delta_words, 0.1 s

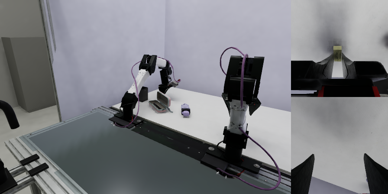R 464 377 816, 10 89 44, -99 13 -2, 93. L 146 482 1410, 18 97 -18, -55 -5 -83, 20. Camera 511, 0 34 94, 100 0 0

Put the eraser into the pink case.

R right 0 L left 18 up 73 near 30 tipaway 3 cw 4 tipright 3 close 20
